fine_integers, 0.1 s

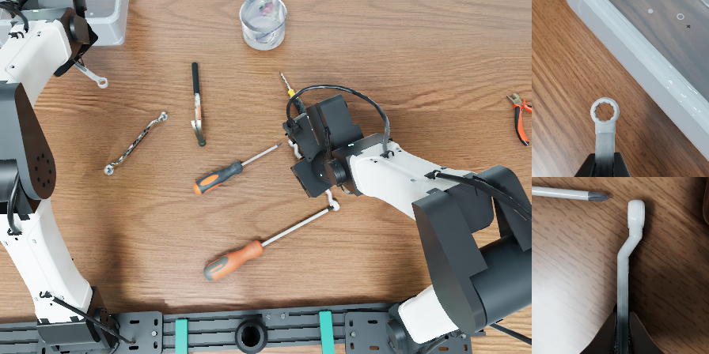R 294 -104 17, 30 24 -92, 58 -81 -2, 8. L 507 364 96, 40 51 -76, 79 -61 1, 10. Camera -19 -32 841, 34 1 -94, -1 -100 -2
29365,-10431,1718,-28142,-8964,-5461,820,50713,36373,9614,-24152,-11946,-8965,997

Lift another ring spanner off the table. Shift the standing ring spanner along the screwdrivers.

28921,-12038,6965,-28256,-8896,-5671,0,50709,36372,9611,-24153,-11945,-8962,0
